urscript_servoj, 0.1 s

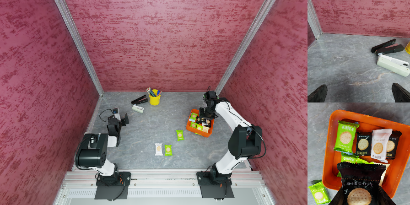R joints 3 98 81 -59 3 14, 365 -296 137, 24 -4 -97, -20 -98 -1, 41. L joints 0 89 21 52 -2 -4, 397 315 115, 96 5 -28, 7 -100 5, 92. Camera -131 74 893, 64 -1 -77, -1 -100 1
servoj([0.0463, 1.7032, 1.4101, -1.0383, 0.0498, 0.2492]) # right
rq_move(141) # right
servoj([0.0055, 1.5553, 0.3676, 0.9083, -0.0421, -0.0679]) # left
rq_move(0) # left

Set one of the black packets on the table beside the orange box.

servoj([0.1019, 1.8403, 1.5725, -1.0667, 0.0487, 0.2419]) # right
rq_move(147) # right
